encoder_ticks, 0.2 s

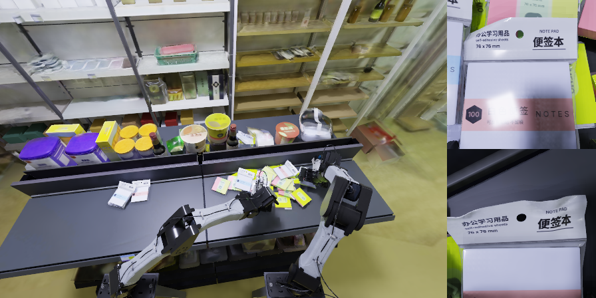R joints -27 122 85 -30 -12 -9, 445 -498 23, 43 3 -90, -25 -96 -14, 92. L joints -64 148 124 -31 -23 -40, 338 -217 34, 59 -30 -75, -31 -94 13, 92. Camera -48 -52 854, 65 0 -76, -1 -100 -1
1739,3440,3011,1707,1906,1950,92,1324,3728,3455,1696,1781,1588,92

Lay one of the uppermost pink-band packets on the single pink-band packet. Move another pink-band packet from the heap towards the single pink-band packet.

1739,3440,3011,1707,1906,1950,88,1324,3728,3455,1696,1781,1588,88
